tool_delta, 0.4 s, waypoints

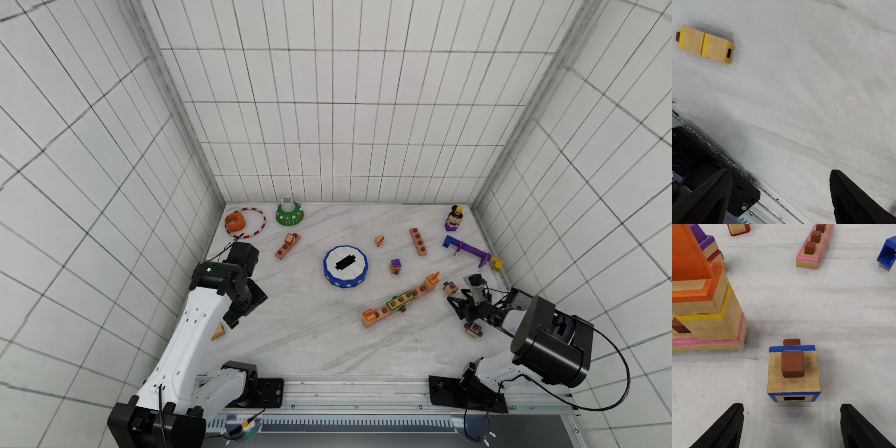R 417 859 411, -41 53 74, 89 6 45, 63. L -239 704 299, -11 98 17, 69 -4 72, 62. Camera 893, 0 76 65, 100 0 0

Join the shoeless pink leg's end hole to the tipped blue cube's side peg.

R547505487504492502493 L500500500500500500501
